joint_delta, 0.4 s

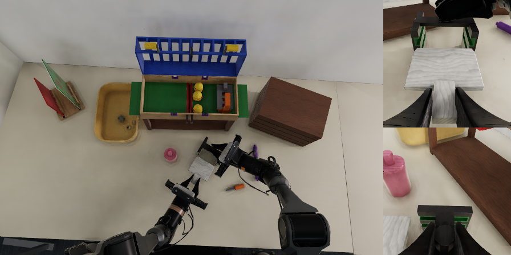R joints 4 113 -50 -79 -50 35, 383 -103 81, 39 77 -51, 89 -45 -1, 18. L joints -70 123 -40 -45 -57 10, 272 -45 44, 80 -43 -41, -47 -88 1, 20. Camera 195 -3 1002, 28 -2 -96, 5 -100 3

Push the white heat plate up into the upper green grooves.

R500500500500500500482 L503494488493512514480
